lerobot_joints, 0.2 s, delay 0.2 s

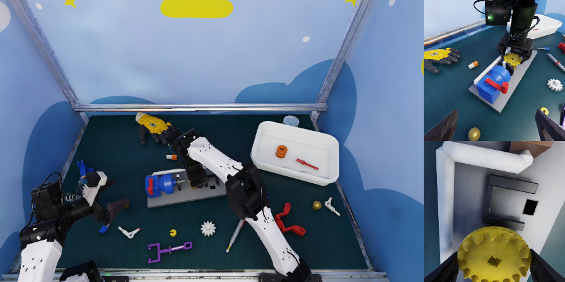R joints 42 140 130 -79 6 111, 369 -4 58, 8 -8 -99, -94 -34 -5, 75. L joints 17 42 32 -31 56 36, 234 235 195, 65 -66 -38, -71 -70 0, 89. Camera -125 -58 883, 64 -1 -77, -1 -100 0
{"right_j1.pos": 41.8, "right_j2.pos": 140.1, "right_j3.pos": 130.0, "right_j4.pos": -79.2, "right_j5.pos": 6.1, "right_j6.pos": 111.2, "right_grip.pos": 78, "left_j1.pos": 17.3, "left_j2.pos": 42.2, "left_j3.pos": 31.8, "left_j4.pos": -31.1, "left_j5.pos": 55.5, "left_j6.pos": 35.7, "left_grip.pos": 93}

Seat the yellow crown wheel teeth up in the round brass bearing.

{"right_j1.pos": 43.2, "right_j2.pos": 144.5, "right_j3.pos": 133.3, "right_j4.pos": -80.8, "right_j5.pos": 5.9, "right_j6.pos": 113.0, "right_grip.pos": 36, "left_j1.pos": 17.3, "left_j2.pos": 42.2, "left_j3.pos": 31.8, "left_j4.pos": -31.1, "left_j5.pos": 55.5, "left_j6.pos": 35.7, "left_grip.pos": 93}
